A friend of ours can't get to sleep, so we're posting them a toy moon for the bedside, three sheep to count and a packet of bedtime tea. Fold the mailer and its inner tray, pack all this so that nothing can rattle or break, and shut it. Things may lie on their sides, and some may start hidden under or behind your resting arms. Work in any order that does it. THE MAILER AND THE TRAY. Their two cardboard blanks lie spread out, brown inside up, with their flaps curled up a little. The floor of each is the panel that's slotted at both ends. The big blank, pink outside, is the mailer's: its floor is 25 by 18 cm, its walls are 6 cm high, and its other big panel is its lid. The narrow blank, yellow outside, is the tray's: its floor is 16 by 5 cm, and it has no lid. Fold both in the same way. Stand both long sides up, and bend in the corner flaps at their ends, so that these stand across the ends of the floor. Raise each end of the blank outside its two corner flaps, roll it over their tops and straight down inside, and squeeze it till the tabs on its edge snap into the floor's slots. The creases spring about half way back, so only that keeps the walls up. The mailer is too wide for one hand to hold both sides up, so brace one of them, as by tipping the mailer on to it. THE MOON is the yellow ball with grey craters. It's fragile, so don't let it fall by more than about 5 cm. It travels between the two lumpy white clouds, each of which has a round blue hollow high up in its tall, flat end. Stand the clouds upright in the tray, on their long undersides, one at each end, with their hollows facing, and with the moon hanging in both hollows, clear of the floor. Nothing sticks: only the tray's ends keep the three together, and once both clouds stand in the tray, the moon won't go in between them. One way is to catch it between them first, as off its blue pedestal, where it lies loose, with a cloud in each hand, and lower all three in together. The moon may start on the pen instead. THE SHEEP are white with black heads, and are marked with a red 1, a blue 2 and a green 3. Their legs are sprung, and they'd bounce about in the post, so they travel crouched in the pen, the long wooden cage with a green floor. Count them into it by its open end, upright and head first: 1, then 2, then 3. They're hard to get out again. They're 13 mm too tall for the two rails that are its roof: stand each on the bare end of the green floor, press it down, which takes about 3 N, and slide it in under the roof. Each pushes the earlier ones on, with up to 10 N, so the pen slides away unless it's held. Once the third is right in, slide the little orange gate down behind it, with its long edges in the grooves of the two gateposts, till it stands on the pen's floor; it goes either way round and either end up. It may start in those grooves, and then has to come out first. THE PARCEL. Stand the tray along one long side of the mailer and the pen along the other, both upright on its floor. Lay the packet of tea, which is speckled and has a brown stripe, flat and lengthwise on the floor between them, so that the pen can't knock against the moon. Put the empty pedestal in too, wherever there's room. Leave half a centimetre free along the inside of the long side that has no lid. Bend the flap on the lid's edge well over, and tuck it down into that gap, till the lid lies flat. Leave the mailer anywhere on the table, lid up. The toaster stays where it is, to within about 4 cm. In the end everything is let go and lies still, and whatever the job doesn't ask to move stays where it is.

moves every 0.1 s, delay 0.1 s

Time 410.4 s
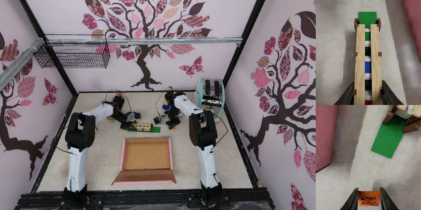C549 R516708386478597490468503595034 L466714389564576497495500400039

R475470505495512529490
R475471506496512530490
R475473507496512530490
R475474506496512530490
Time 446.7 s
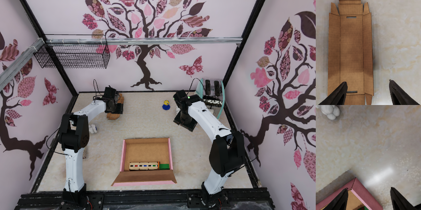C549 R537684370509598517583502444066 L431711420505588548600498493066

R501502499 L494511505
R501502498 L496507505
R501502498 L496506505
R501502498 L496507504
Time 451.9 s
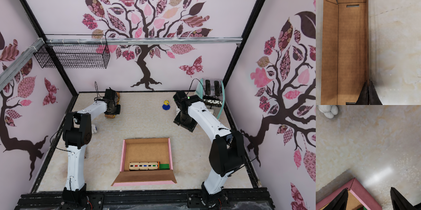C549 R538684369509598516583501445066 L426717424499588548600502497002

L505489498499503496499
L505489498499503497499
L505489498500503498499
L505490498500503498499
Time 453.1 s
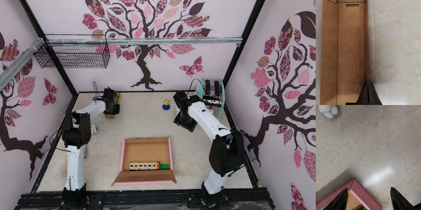C549 R538684369509598516583501445066 L426716423502588547600500495002

L504491500
L504491500
L504491500
L504491500
L504491500
L504492500
L503492501
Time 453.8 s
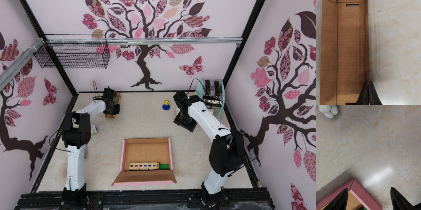C549 R538684369509598516583501445066 L426716423503589546600499495002

L501493503
L500494503
L500494503
L500494503
L500486502505500500540
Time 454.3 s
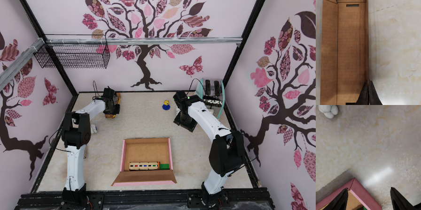C549 R538684369509598516583501445066 L427715422504589545600499494007

L500477501507500499540
L499471501510500500540
L499468503512500500540
L495476507515500507540
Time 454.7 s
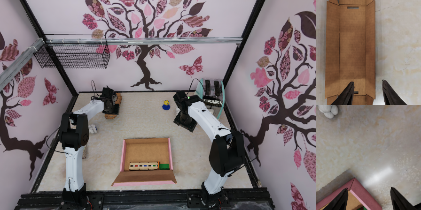C549 R538684369509598516583501445066 L427710420505588548600498494059

L490486510517500513535
L487497511516500517518
L487502513515499518506
L490502515513499515500
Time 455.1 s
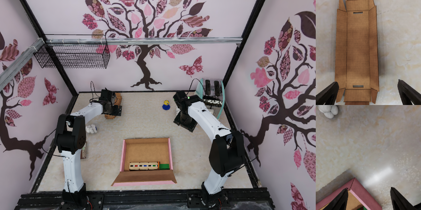C549 R538684369509598516583501445066 L425711418498584554599508491093

L491499515512498511500
L492500515510498509500
L493500512508498507500
L495503510507498506500
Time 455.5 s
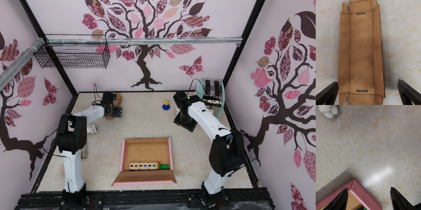C549 R538684369509598516583501445066 L423711420492581558598516491093

L496507508506498506500
L496511507505498506500
L496512507504498506500
L496512507504497505500
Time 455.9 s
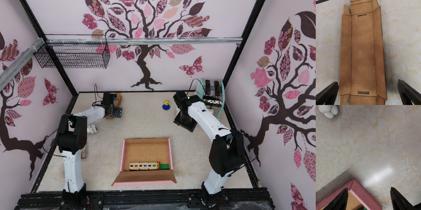C549 R538684369509598516583501445066 L423712420491580559598518491093

L496512506503497505500
L496513505503497504500
L496513505502498504500
L496513505502498504500
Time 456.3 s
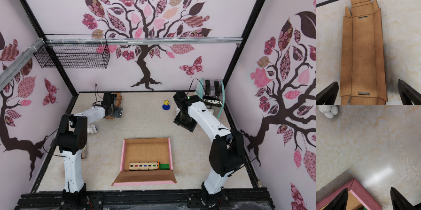C549 R538684369509598516583501445066 L423712420490579560598519491093

L496513505502498504500
L496513505502497503500
L496513505502497503500
L496513505502497503500
L496513505502497503500
L496513505502497503500
L496513505502497503500
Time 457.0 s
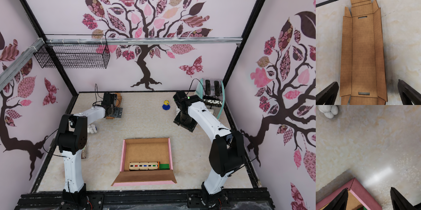C549 R538684369509598516583501445066 L423713420489579560598520492093

L497511504502498503500
L498506503502498502500
L499499503
L500499503
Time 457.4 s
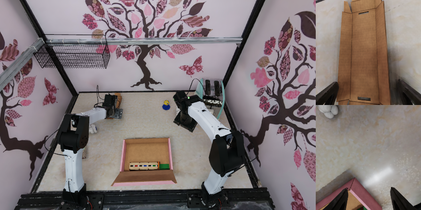C549 R538684369509598516583501445066 L422715421486578561597523493093

hold
hold
hold
L495500503
L491500504501501500500
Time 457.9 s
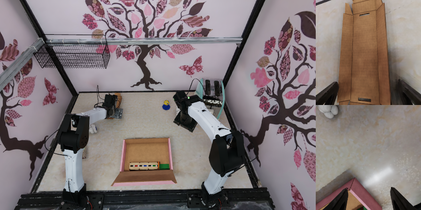C549 R538684369509598516583501445066 L422715421486578561597523493093

L487499505
L486499505
L486500504
L489500503
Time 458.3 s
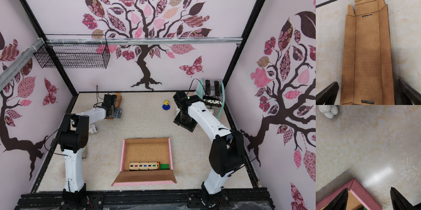C549 R538684369509598516583501445066 L419715422485577562597524494093

L494500503
L498500502500503498500
L498501502500503497500
L497502502499502493500
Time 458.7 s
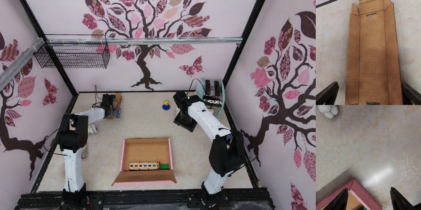C549 R538684369509598516583501445066 L419715422486577562597523493093

L496505501499501489500
L496507500498501486500
L497508499498501484500
L499509499498501483500
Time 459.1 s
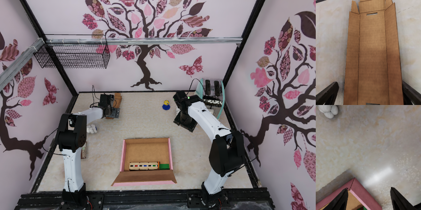C549 R538684369509598516583501445066 L417717423494579561599513493093

L501509498498501482500
L501507498498501486500
L502506498498501491500
L502504498498501494500
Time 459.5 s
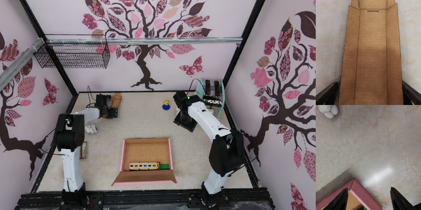C549 R538684369509598516583501445066 L417718423502580560600503493093

L502504498499501496500
L501503498499501496500
L501503498499501496500
L501503498499501497500
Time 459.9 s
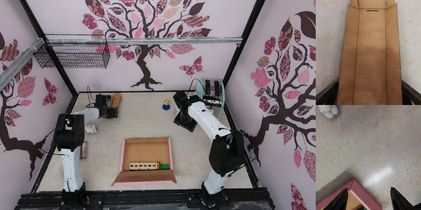C549 R538684369509598516583501445066 L417718423503580560600502493093

L501503498499501497500
L500503499499501497500
L500503499499501497500
L500503499499501497500
L500503499499501497500
L500503499499501497500
L500503499
L500502498
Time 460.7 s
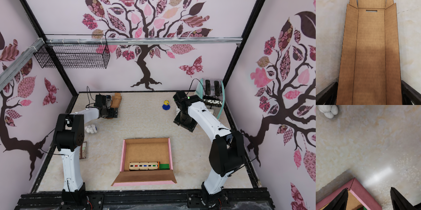C549 R538684369509598516583501445066 L417718423505580560600500492093

L500502498
L500502498
L501503498499500499460
L502503498498500499460
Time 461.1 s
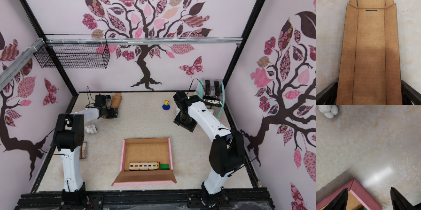C549 R538684369509598516583501445066 L417718423505579561600500492082

L504506495497500499469
L505509492496500500488
L503508492496500500500
L501508492496500501500
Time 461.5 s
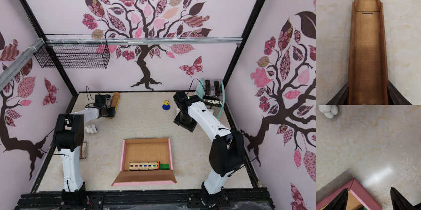C549 R538684369509598516583501445066 L417717424506578562600499492053

L500508493496500501500
L501509492496500501500
L501508493496500501500
L501508492496500501500
L501508493496500501500
L501508492496500501500
L500508492496500501500
L500508493496500501500
L501508493496500501500
L501508492496500501500
L501508493496500501500
L501508492496500501500
L501508493496500501500
L501508493496500501500
L501508493496500501500
L501508492496500501500
L500508492496500501500
L500508493496499501500
L500508493496499501500
L500508493496499501500
L500508493496499501500
L500508493496499501500
L500508493496500501500
L500493489496500500500
L500479486497500500500
L500464483
L500464485
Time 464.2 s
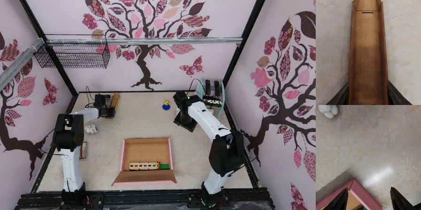C549 R538684369509598516583501445066 L417716420506582557600498493053

L501452487503501500500
L501442490507501500500
L502434491509501500500
L506435485510506500500
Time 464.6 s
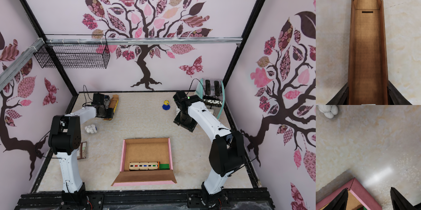C549 R538684369509598516583501445066 L417708414506583556600498493053

L510444476510512500500
L511457473508514500500
L515466471507517500500
L517470470508519500500
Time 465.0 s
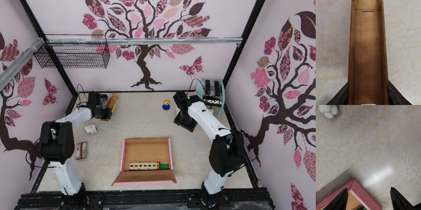C549 R538684369509598516583501445066 L419702403511583555599498483053

L519471466508520499500
L521470465509522499500
L522468467511523498500
L521470469511522498500
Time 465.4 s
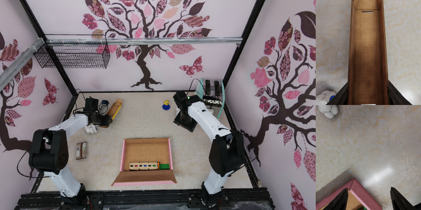C549 R538684369509598516583501445066 L423701389521583551594497467053

L524474470510525498500
L527476472510527498500
R492502507499507501500 L534481477509530498500
R485504514498514502500 L538484482509531498500
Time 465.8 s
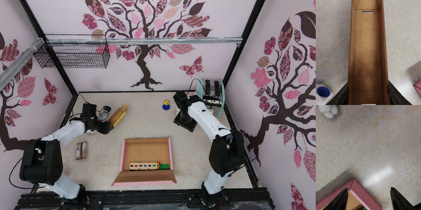C549 R538685369510598516583501444066 L429700380531583547586496450053

R478505522498521503500 L544488492509532498500
R474505523498525504500 L547492499509531497500
R474504521498527505500 L548497506508531497500
R474504519497528505500 L547496512508531497500
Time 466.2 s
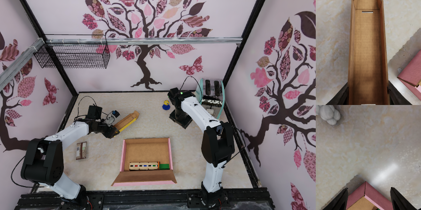C549 R530688378510599512570501429066 L441705376543583535569494428053

R474504518497529505500 L546490517510530496500
R473505516496529505500 L546487517510530495500
R473506514495529505500 L546489515509530494500
R474506513494529505500 L546492513508531494500
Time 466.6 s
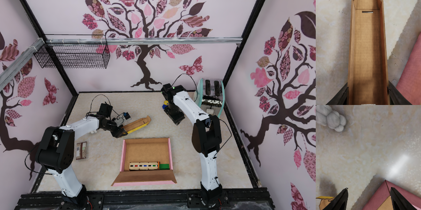C549 R521690388509599509546504411066 L455709380553582521544495410053

R475509510494529505500 L540493510508528494500
R476511506493529505500 L535494508507526495500
R476516499493521503500 L525496506507518495500
R475519496494514502500 L519499506507512494500
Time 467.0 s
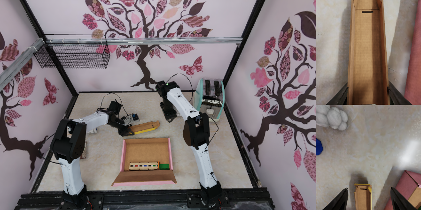C549 R514693393506600505525504403066 L463713382556582511526495404053

R477521490495507501500 L513500504506508494500
R479520490496504501500 L511499506507506494500
R483518493498503501500 L510499506506505494500
R488514496498503501500 L509496505506504495500
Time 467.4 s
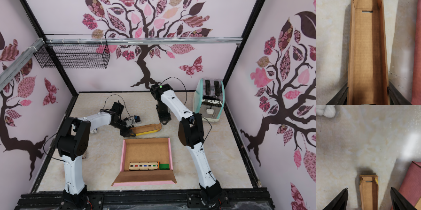C549 R508699391506600502521501402066 L464717382557581510523495403053

R490514497498502501500 L508495505505504495500
R490513497 L507495504505504496500
R490514496 L507495503505504496500
R490515495 L506496503504503496500
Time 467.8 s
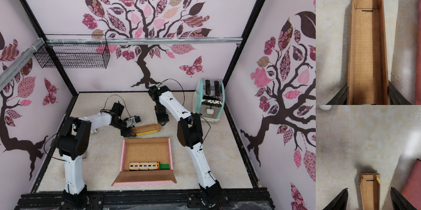C549 R506701391506600503520502402066 L464717382558581510522496403053

R491515494497501500500 L506496503504503496500
R491514494 L506497503504503497500
R492514494 L506497502504503497500
R493512495 L505497502504503497500
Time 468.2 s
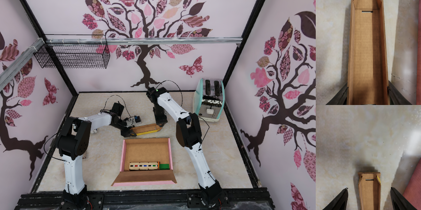C549 R504703391506600503520502402066 L465717382558580511522497403053

R495510495 L505498502503503497500
R497508496 L505497501503503497500
R498507496 L505497501503503497500
R498506495 L505497501503503497500
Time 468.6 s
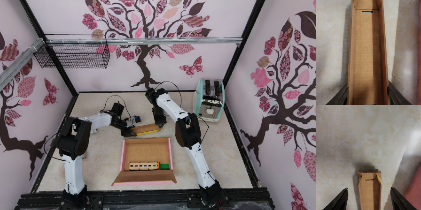C549 R503704391506600503519502402066 L465717382559580511522497402053

R498506495 L505497501503503497500
R498506495 L505497501503503497500
R498506495 L505497501503503497500
R498506495 L504497501502503498500
R498506495 L503497501502502498500
R498506495 L503497501
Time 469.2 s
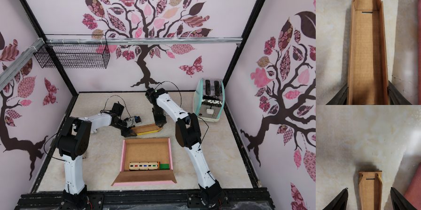C549 R503704391506600503519502402066 L465717382560579511520498402053

R498506495 L502497501
R498506495 L502498501
R498506496 L502497501
R499505496 L502497501
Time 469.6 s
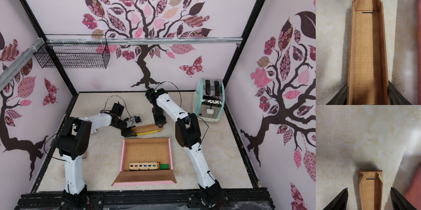C549 R503705390506600502519501402066 L465717382560579511520499402053

R499502497 L502497501
R500500497 L502497501
R500499498 L502497501
R500499498 L502497501
R500500498 L502497501
R500500498 L501498501
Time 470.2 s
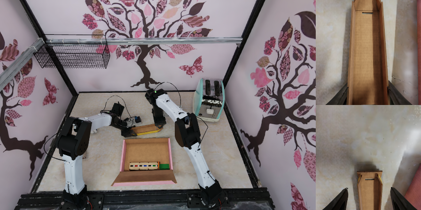C549 R502706390506600501519500402066 L466717382560579511520499402053

R501500498 L501498501
R500499498 L500498501
R500500498 L500498501
R500499498 L500498501
R501500498 L500498501
R500507497 L500498501
R499514496 L500498501
R498513497 L500498501
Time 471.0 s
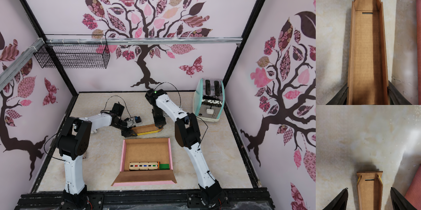C549 R503709389507600499519498402066 L466717382561579511519499402053

R496509501 L500498501
R496505504503500502500 L500498501
R497505504503500502500 L500498501
R498501503503500502500 L500498501
